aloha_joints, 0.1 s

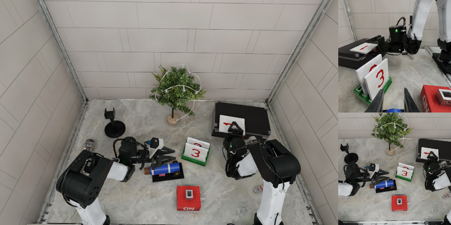R joints 14 114 32 75 25 94, 453 -270 115, 97 -20 -11, 10 -2 99, 73. L joints -21 99 29 64 61 5, 274 33 170, 11 -99 -5, -99 -11 0, 30. Camera -129 54 922, 65 -1 -76, 0 -100 1
[-0.368, 1.727, 0.512, 1.123, 1.073, 0.081, 0.32, 0.238, 1.989, 0.563, 1.312, 0.431, 1.639, 0.77]

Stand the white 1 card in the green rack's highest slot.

[-0.368, 1.727, 0.512, 1.123, 1.073, 0.081, 0.33, 0.238, 1.995, 0.562, 1.328, 0.431, 1.637, 0.33]
